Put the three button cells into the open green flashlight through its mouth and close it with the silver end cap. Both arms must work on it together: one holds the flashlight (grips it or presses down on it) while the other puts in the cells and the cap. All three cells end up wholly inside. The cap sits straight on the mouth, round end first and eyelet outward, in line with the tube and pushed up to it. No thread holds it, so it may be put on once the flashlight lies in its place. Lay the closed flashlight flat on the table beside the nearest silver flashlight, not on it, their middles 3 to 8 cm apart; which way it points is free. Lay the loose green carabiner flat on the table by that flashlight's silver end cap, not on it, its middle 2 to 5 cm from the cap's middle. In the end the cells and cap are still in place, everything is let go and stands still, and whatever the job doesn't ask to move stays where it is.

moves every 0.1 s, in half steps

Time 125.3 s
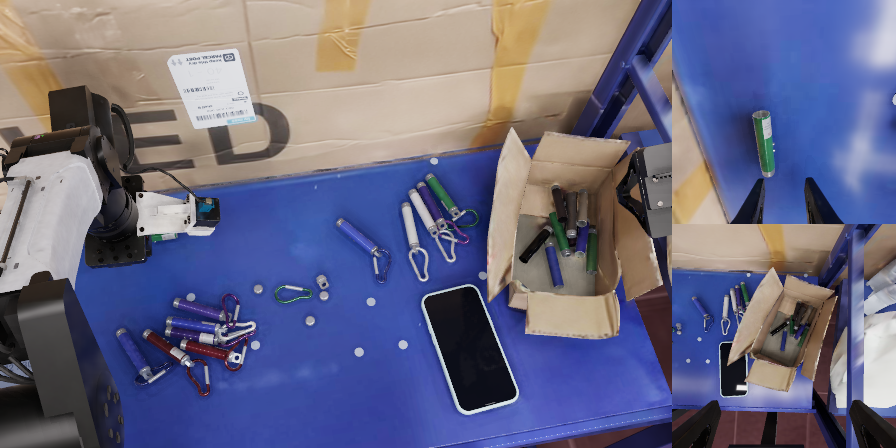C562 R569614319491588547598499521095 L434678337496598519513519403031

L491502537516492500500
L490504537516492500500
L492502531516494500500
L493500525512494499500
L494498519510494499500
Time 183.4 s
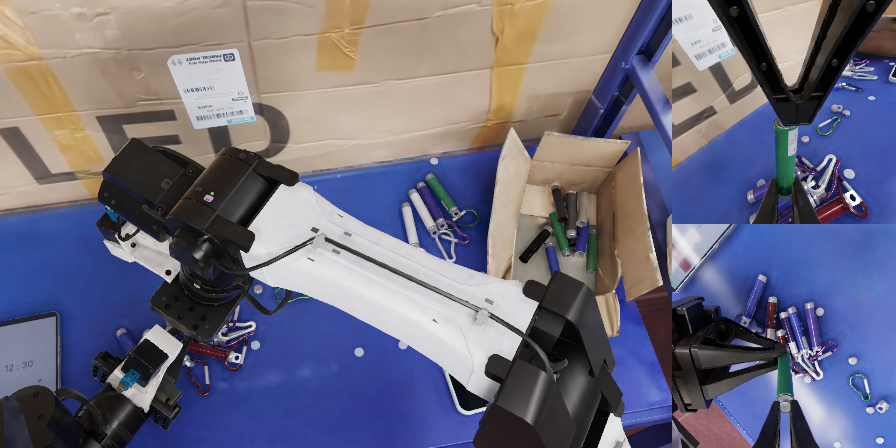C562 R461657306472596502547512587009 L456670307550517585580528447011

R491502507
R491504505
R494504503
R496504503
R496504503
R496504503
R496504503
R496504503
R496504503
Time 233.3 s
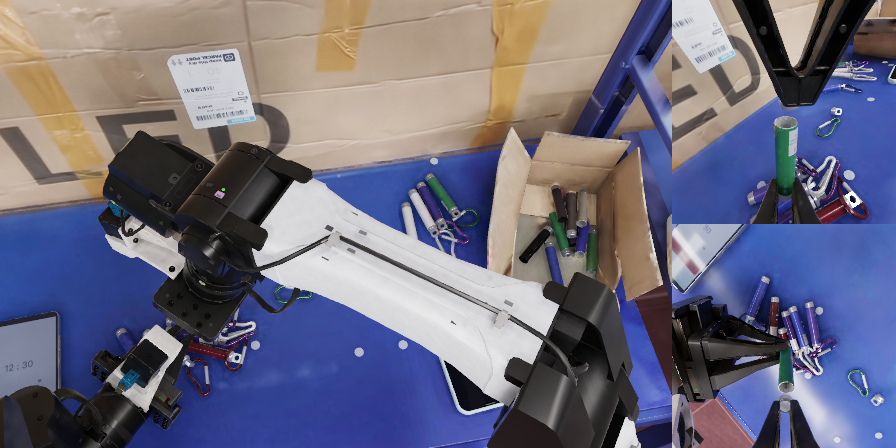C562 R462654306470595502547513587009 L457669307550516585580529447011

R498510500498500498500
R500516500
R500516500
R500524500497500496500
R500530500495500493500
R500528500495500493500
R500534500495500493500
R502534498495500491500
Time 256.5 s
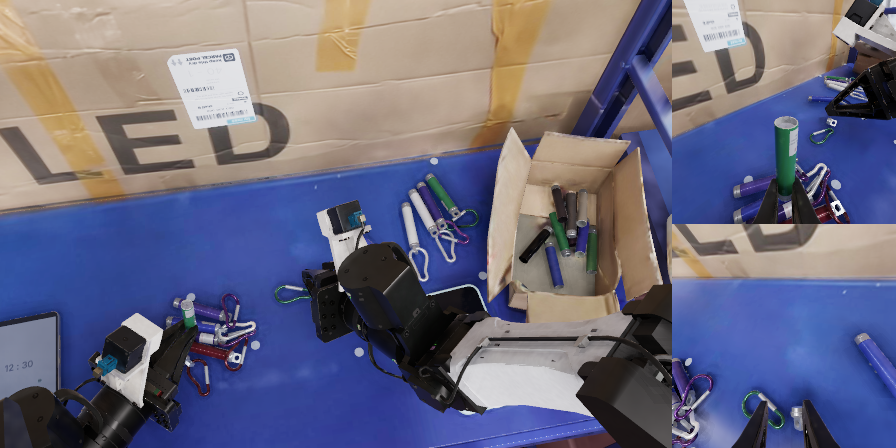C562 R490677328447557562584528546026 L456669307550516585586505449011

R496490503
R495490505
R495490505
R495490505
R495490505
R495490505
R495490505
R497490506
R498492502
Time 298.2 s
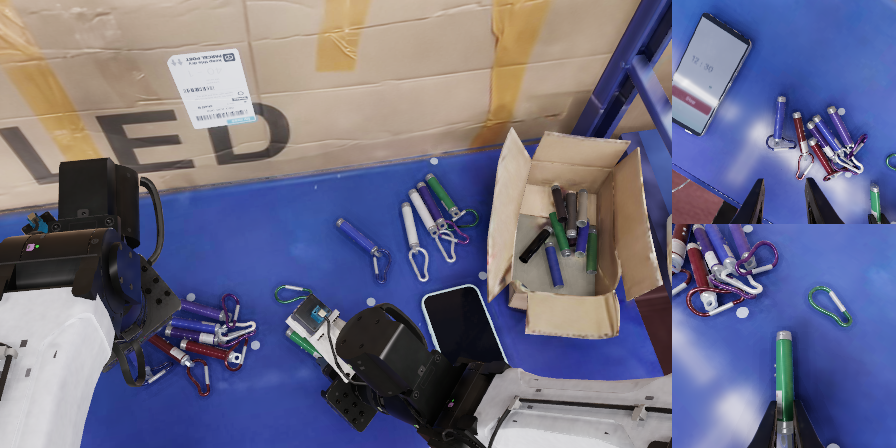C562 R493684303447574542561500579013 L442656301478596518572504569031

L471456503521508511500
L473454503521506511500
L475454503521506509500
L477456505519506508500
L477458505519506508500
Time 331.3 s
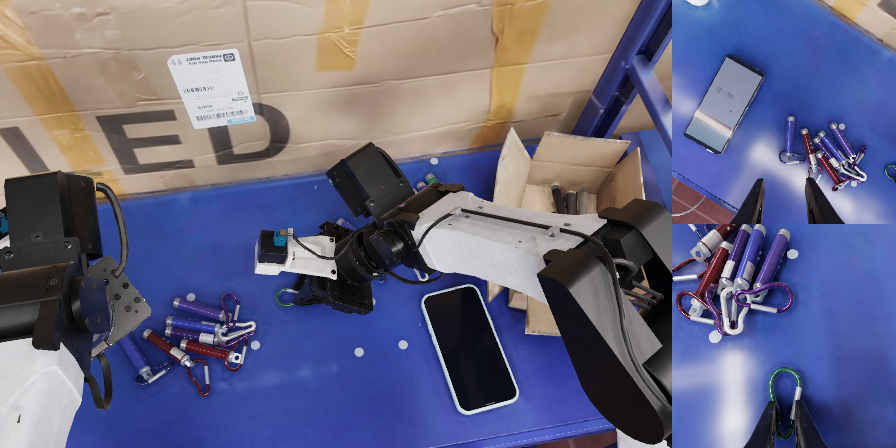C562 R485684322438578492494506600016 L436649301472591530575501567032

R511410527506512503500
R518398553513522506500
R529406576517534506500
R539418595522542505500
R532432586520538504500
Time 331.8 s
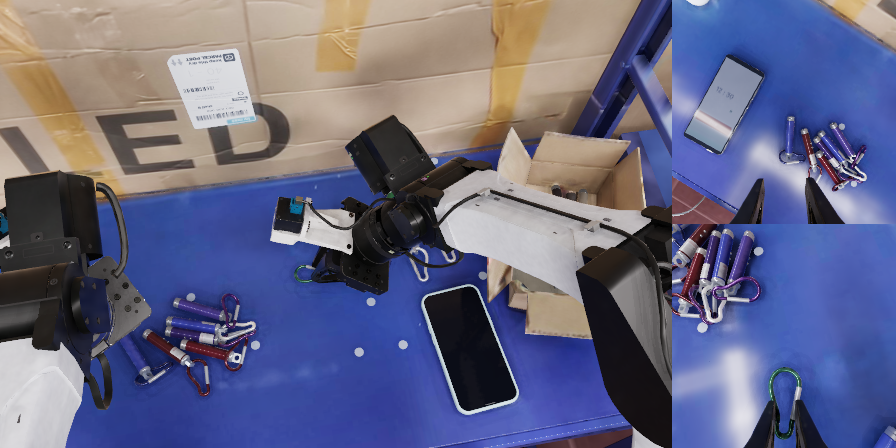C562 R492679329441580500509507599016 L436649301472591530575501567032

R529440590522538505500
R531438594524542505500
R524436587524536505500
R525438592523530507500
R520438587523522507500
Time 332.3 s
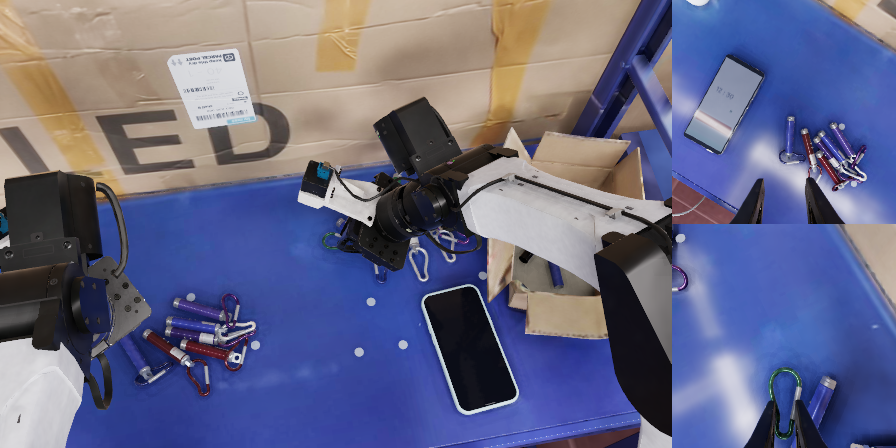C562 R500678340445583514529503596016 L436649301472591530575501567032

R516440587523518509500
R506450567519512508500
R503466555515508506500
R500474548513504506500
R502474551513502506500
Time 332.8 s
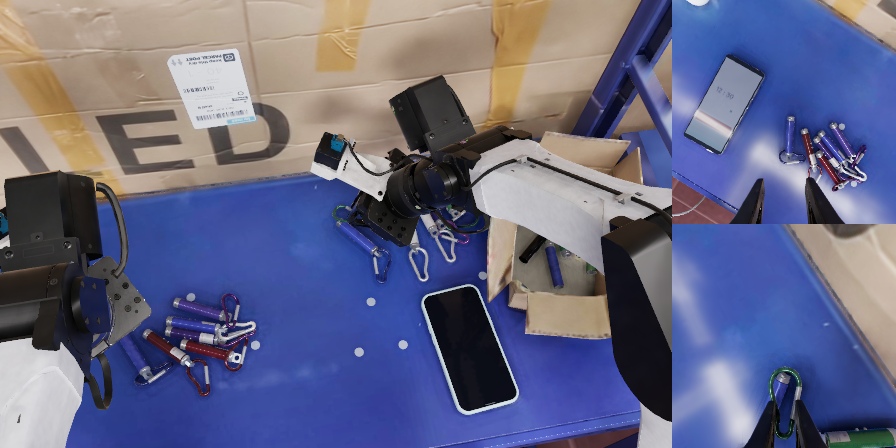C562 R502677348446582519535501594016 L436649301472591530575501567032

R504470549515502506500
R501468544515500506500
R496464536515500508500
R494466536515498508500
R494470534513498508500
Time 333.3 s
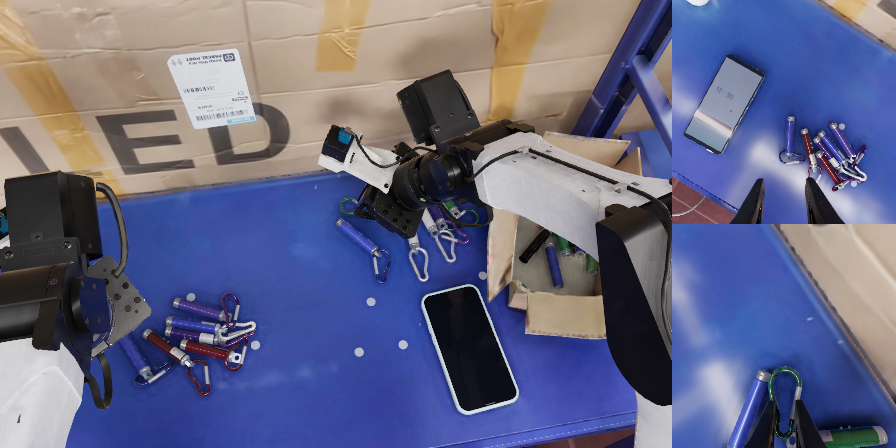C562 R505679351447582520536500593016 L436649301472591530575501567032

R494472536515498508500
R492470533515498508500
R488464529515498508500
R486460529515498508500
R486458529515498510500
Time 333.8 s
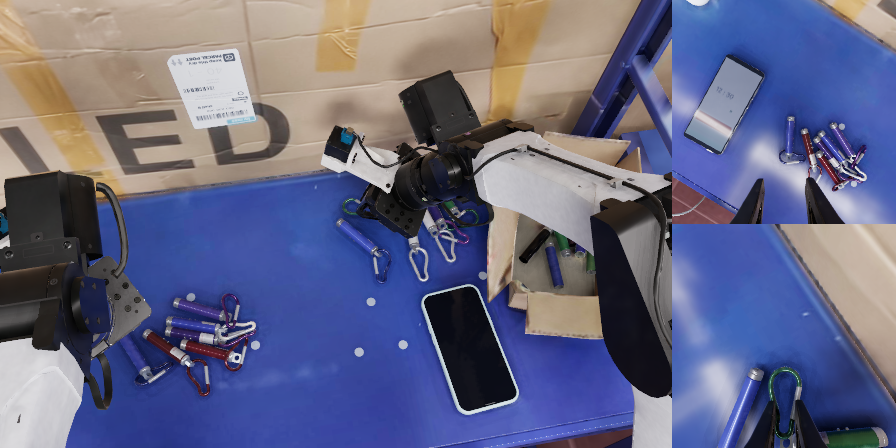C562 R505681352447583520536501593016 L436649301472591530575501567032

R486458529515498510500
R487458527515498508500
R487460527515498508500
R487460527515498508500
R487460527515498508500
R487460527515498508500
R487460527515498508500
R489462525513498508500
R492470517511498507500
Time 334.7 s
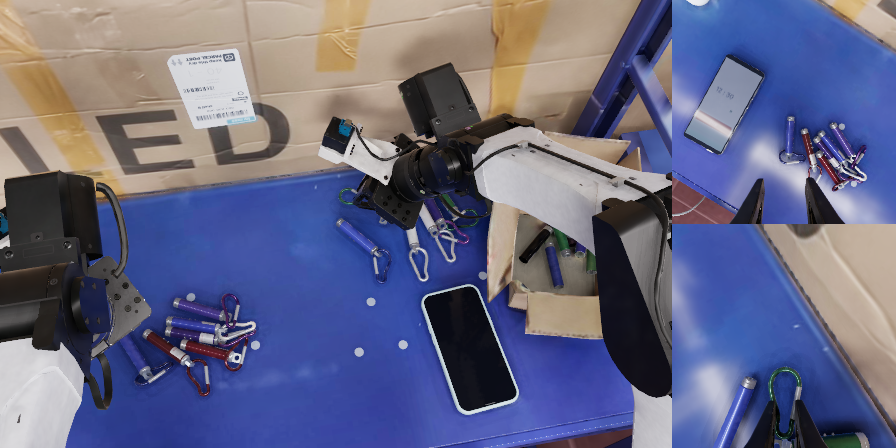C562 R504678355445581523536497593016 L436649301472591530575501567032

R495478509507498505500
R498484504
R500486502
R500486502
R500486502
R500486502
R500486502
R500486502
R500486502
R500488502
R500488502
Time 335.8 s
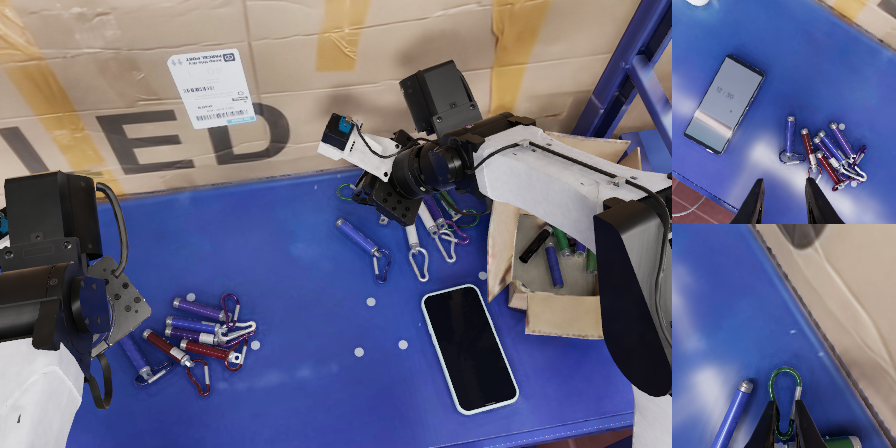C562 R504677355444579524535496594016 L436649301472591530575501567032

R500488500
R500488500
R500488500
R500494498500500500500
R500500498
R502502498
R502508496498500500500
R502514496496500500500
R503518494
R503524494494500497500
R503530492492500497500
R503532492492500497500
R503536490490500497500
R503538490491500495500
R503538490491500495500
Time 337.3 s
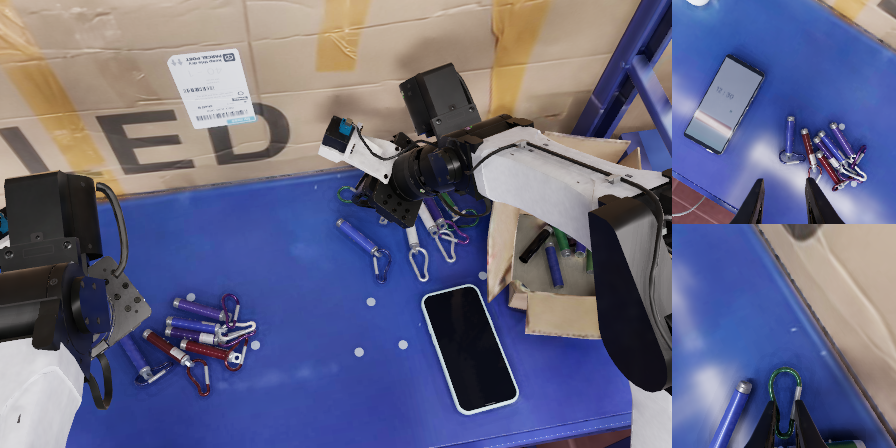C562 R504679355444580523535498594016 L436649301472591530575501567032

R503536490491500495500
R503534490492500497500
R503534490492500497500
R503534490493500495500
R503538490491500495500
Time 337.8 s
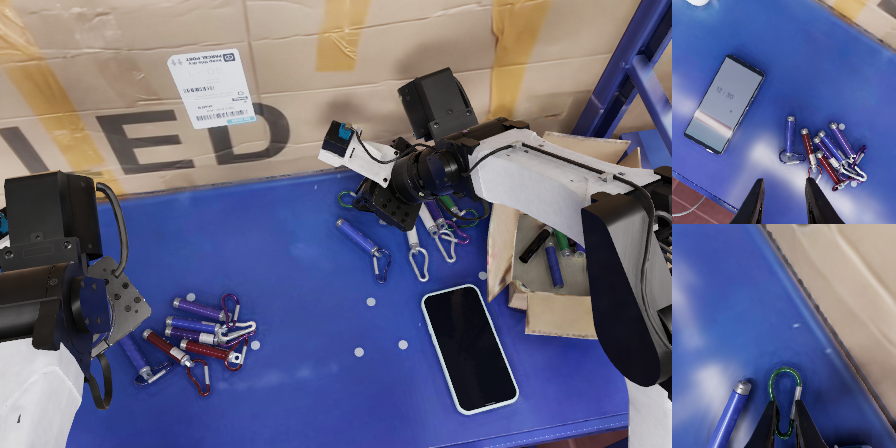C562 R504682355445581521535499594016 L436649301472591530575501567032

R505540489491500495500
R505538489491500495500
R503534488491500495500
R505534489491502495500
R505532491493502495500
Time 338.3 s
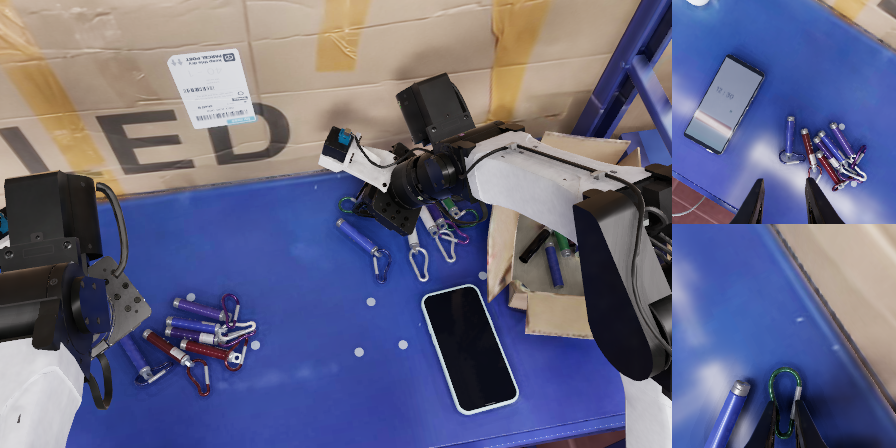C562 R504684355445581520535500594016 L436649301472591530575501567032

R505530491493502495500
R505530491493500495500
R505530491493500495500
R505530491493502495500
R505530491493502495500
R505530489493502495500
R505530489493502495500
R505530489493502495500
R505530489493500495500
R505530489493500495500
R500500500500500500500
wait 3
R500502500500500500514
R500502500500500500509
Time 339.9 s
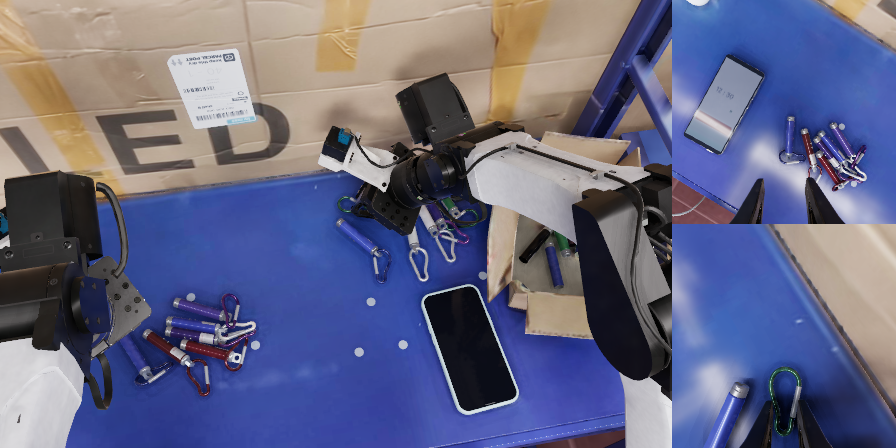C562 R504684355445581520535500594023 L436649301472591530575501567032

R500502500500500500505
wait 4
R500494500
R500488500502500500500
R498472504506500503500
R497458506508500503500
R498438500508500503500
R501418494508500503500
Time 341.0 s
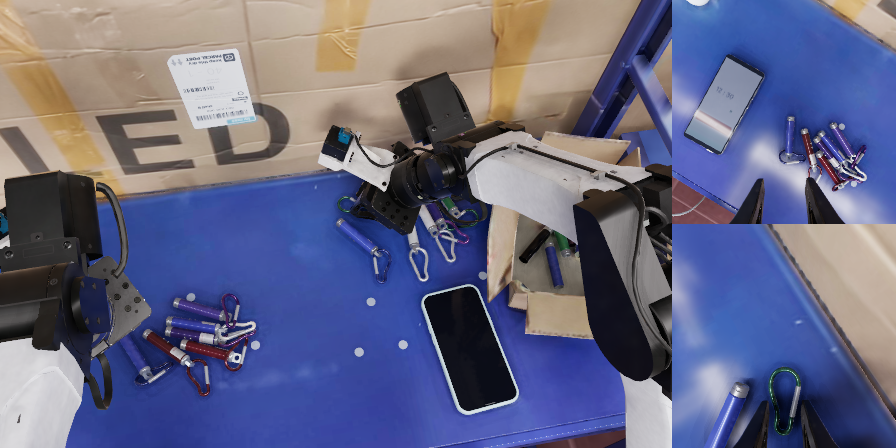C562 R504683355445581520535500594025 L436649301472591530575501567032

R506396485508500503505
R511386477508500503505
R530396465502514498500
R550412456497528496500
R567434446489540491500
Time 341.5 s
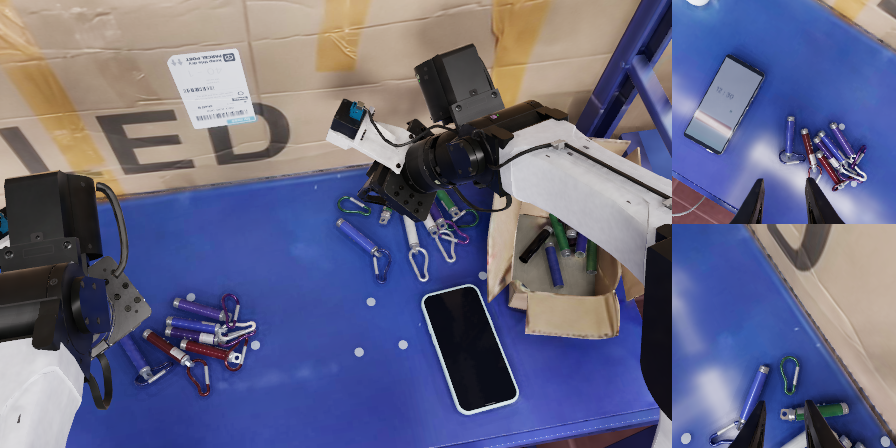C562 R507665350445579526540497592029 L436649301472591530575501567032

R580452441485548488500
R566470458487540488500
R568474458487540488500
R572472456487542488500
R566476458487538490500
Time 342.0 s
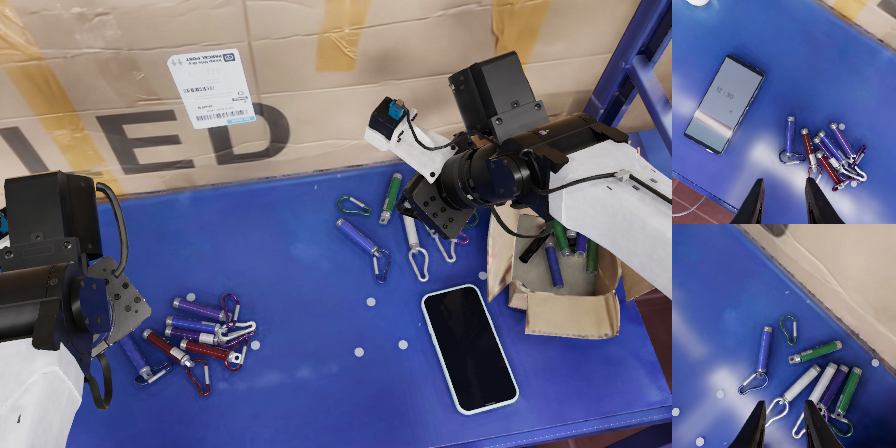C562 R518659342456584531559501581029 L436649301472591530575501567032

R563470459491536491500
R557472464491534491500
R555480462491532491500
R550482466491528491500
R540488473493522491500
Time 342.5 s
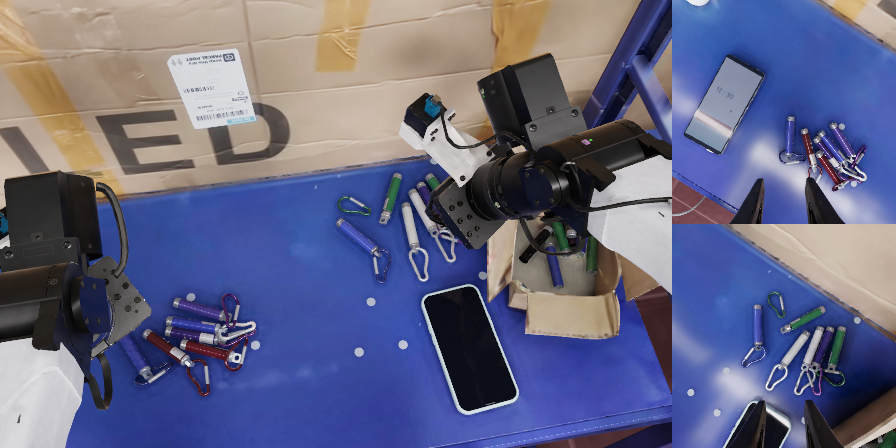C562 R526654337464587535571502570029 L436649301472591530575501567032

R535490476495518493500
R533490478495516493500
R531488478497516494500
R531486480499516494500
R529486479499516494500
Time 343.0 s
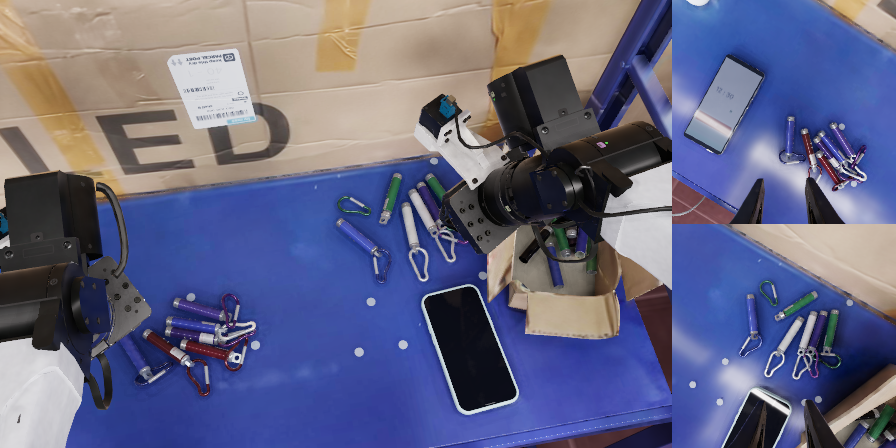C562 R530653335468588535576502565029 L436649301472591530575501567032

R529488479499516494500
R526488481498514496500
R522490485498510496500
R520492488498508496500
R515494490500506496500
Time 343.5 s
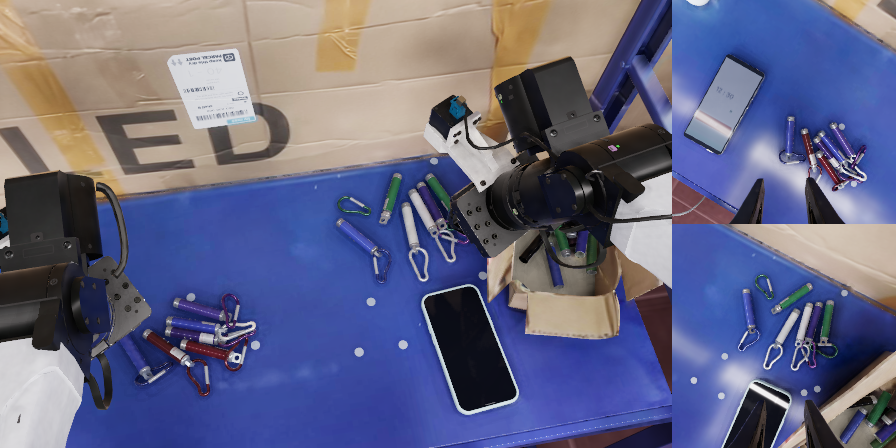C562 R532652333471589535578502562029 L436649301472591530575501567032

R515494492500506496500
R513492492500506496500
R513492492500506496500
R513492493500506496500
R513492493502506498500
R511490493502506498500
R511490493502506498500
R511490493502506498500
R511490493502504498500
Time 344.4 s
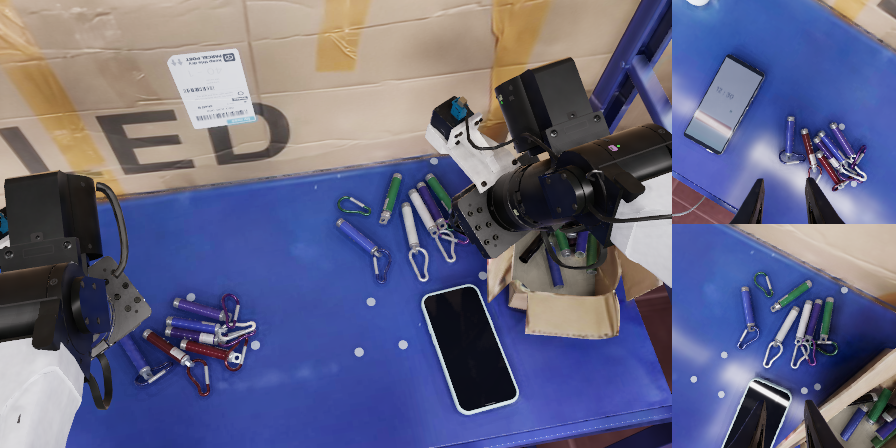C562 R532652333471589534579502561029 L436649301472591530575501567032

R511490493
R511492495
R509496495
R509498495
R509498495
R509498495
R509498495
R509498495
R509498493
R507498495
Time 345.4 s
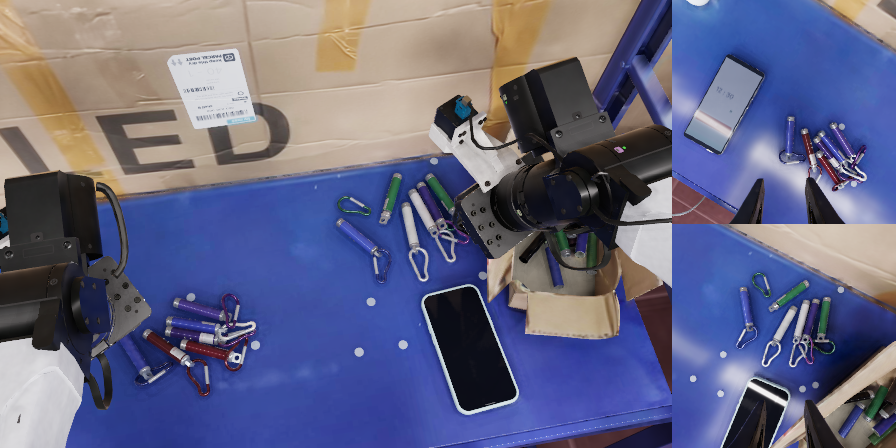C562 R533651333472589535580501561029 L436649301472591530575501567032

R505498495
R502498498
R502498496
R498504504504510500496
R491508509505518505500
R481514520511530509500
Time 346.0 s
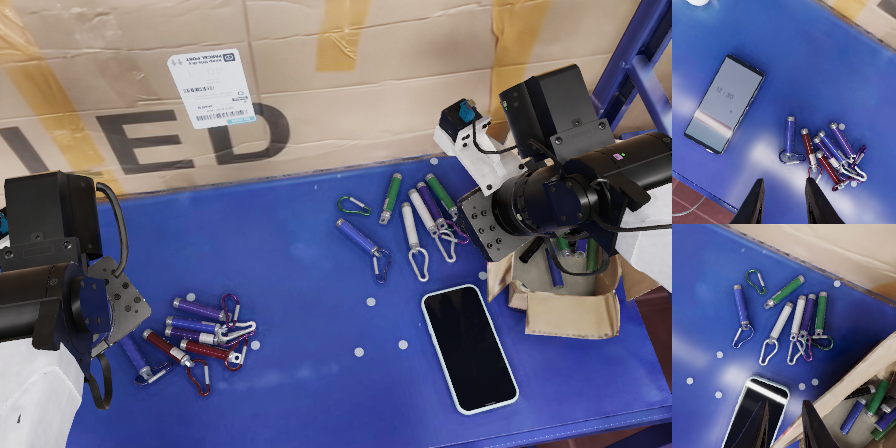C562 R534653332474589536583501556026 L436649301472591530575501567032

R472512531517538512500
R465510540520544517500
R466506548524550517500
R468506553526552519500
R467510554526554519500
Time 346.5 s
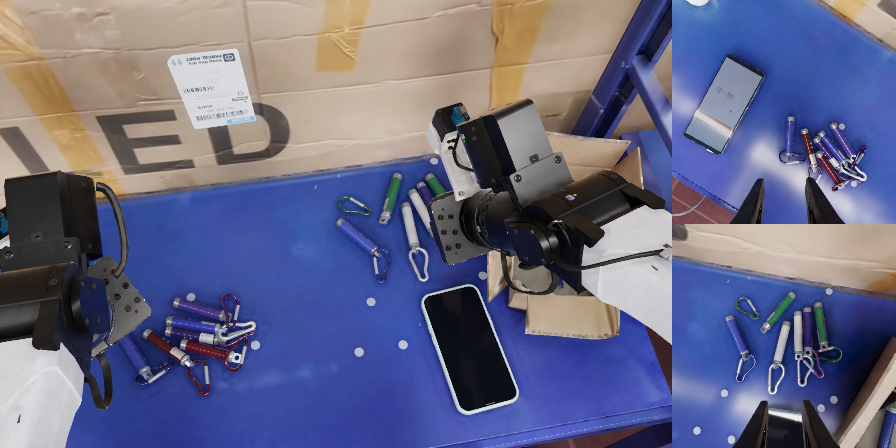C562 R528657336478584550594504535026 L436649301472591530575501567032

R469516555524554519500
R469520555522556519500
R471522553522556519500
R472520551522556519500
R474520549524556519500
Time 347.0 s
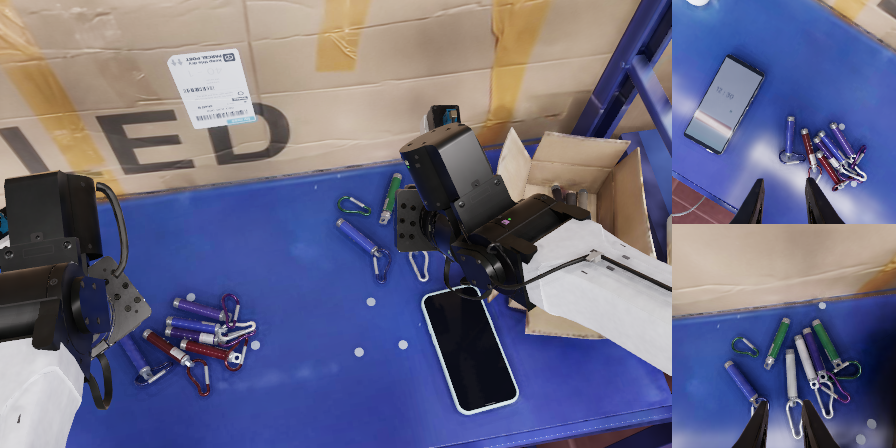C562 R522662343487576563599511506026 L436649301472591530575501567032

R474520547524556517500
R476518547524556517500
R476514547526556517500
R476510551524546517500
R476508551522536515500
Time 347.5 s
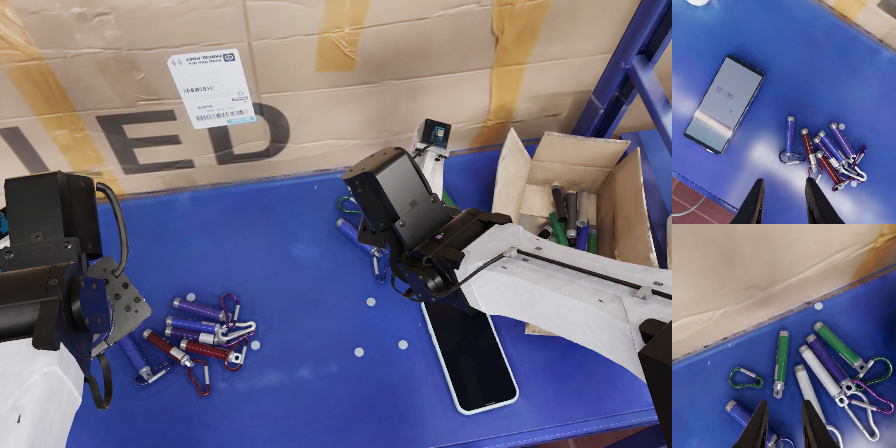C562 R517670348501571571596519480026 L436649301472591530575501567032

R481506544519526510500
R484508534515518506500
R485510526512510503500
R485510524510506503500
R485510522510506501500
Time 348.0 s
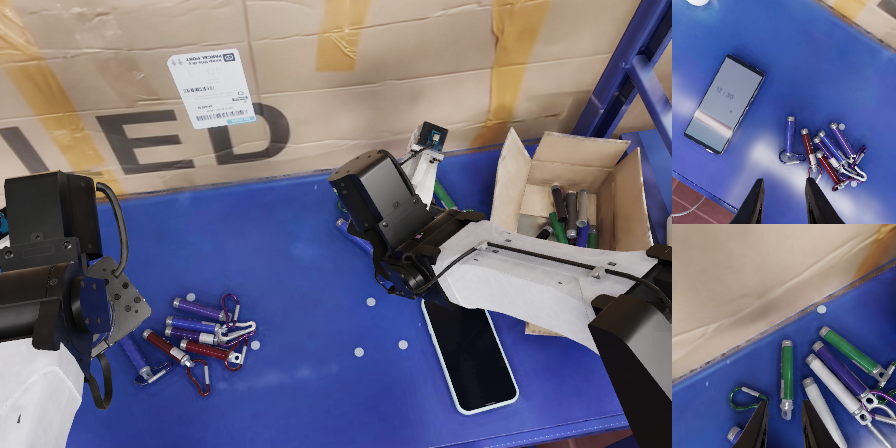C562 R516673351504568573594523473026 L436649301472591530575501567032

R485510522508504501500
R487510521508504501500
R488510519508504501500
R488508517508504501500
R490506515506504499500
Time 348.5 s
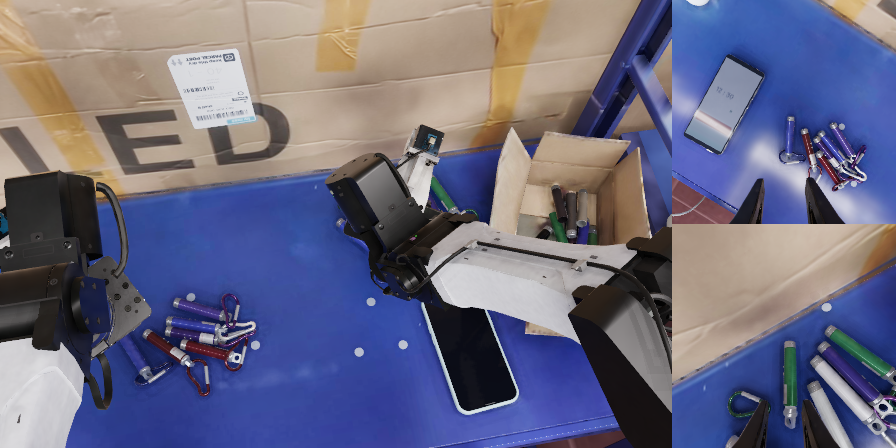C562 R515676353504567574593524473026 L436649301472591530575501567032

R492502513506504499500
R492500513506504499500
R492498513506502499500
R492498513506502499500
R492500513506502499500
R492500513506502499500
R493500511506502499500
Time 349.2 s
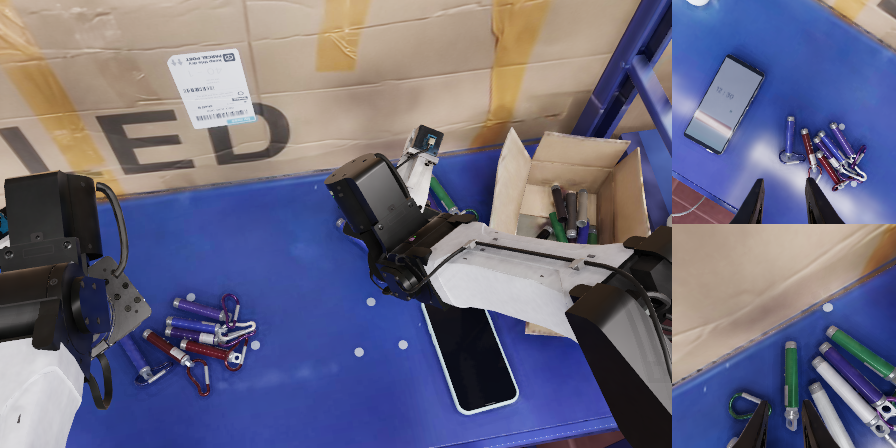C562 R515676353504567574593524473026 L436649301472591530575501567032

R493500511506502499500
R493502511504502497500
R495502509504502497500
R495502509504502497500
R495502509504502497500
R495502509504502497500
R495502509
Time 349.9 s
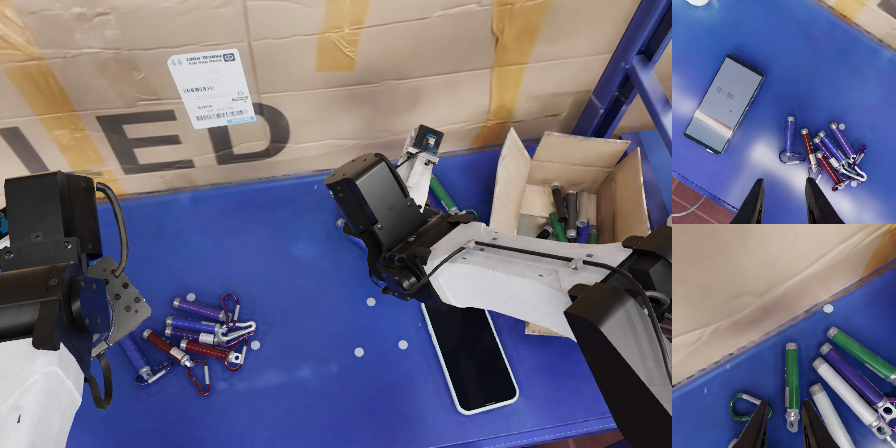C562 R515676353505567574593524473026 L436649301472591530575501567032

R495502509
R495498507
R496496503
R496496503
R496496502
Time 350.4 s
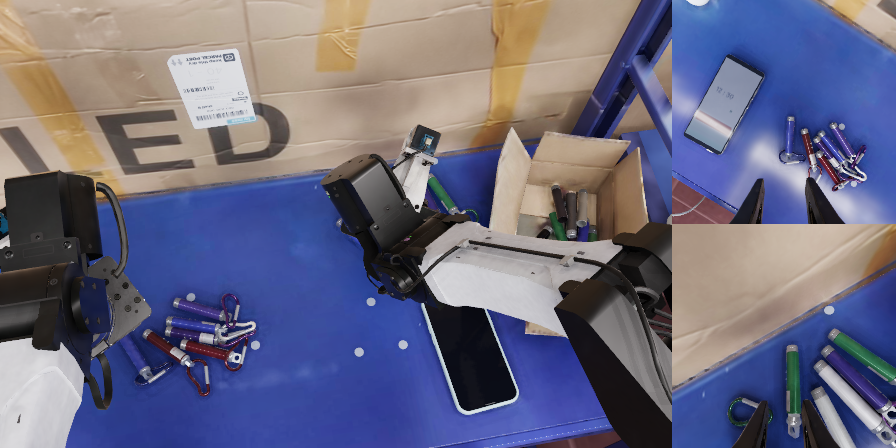C562 R514676354506566575593524472026 L436649301472591530575501567032

R496496502
R496498502
R498498502
R498498504
R498498502
R496498503
R492500503502500500500
R489500505
R490502503504500502500
R492500503
R496500502
